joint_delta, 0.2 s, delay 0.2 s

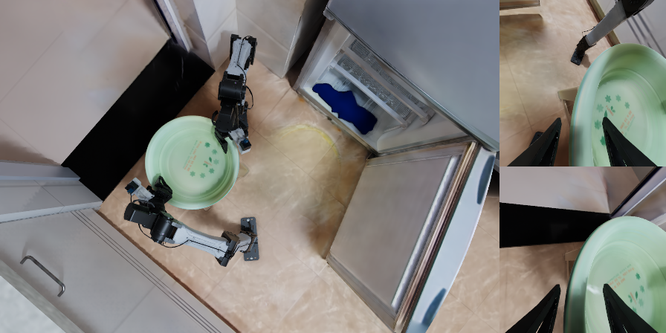R joints 150 106 128 -76 32 10, -326 -21 341, -17 71 -69, 80 50 32, 59. L joints -105 55 84 -75 -9 -39, -33 89 331, -3 -70 -71, -89 -31 34, 59. Camera 15 -44 1529, 1 5 -100, 100 -9 1

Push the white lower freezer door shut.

R446377486415306398501 L503494501479543452501
